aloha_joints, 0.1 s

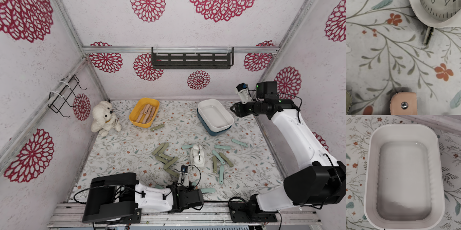R joints 0 90 90 -47 -15 -15, 423 -263 272, 65 25 -71, 35 -93 0, 35. L joints -84 98 42 -8 -35 -65, 134 -11 18, 62 -27 -74, -24 -96 15, 21. Camera -58 64 792, 64 -1 -77, -1 -100 1
[-1.467, 1.709, 0.740, -0.135, -0.617, -1.138, 0.23, -0.002, 1.575, 1.573, -0.820, -0.268, -0.266, 0.38]

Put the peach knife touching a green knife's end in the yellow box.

[-1.460, 1.603, 0.783, -0.350, -0.603, -1.099, 0.00, -0.002, 1.575, 1.573, -0.820, -0.268, -0.266, 0.38]
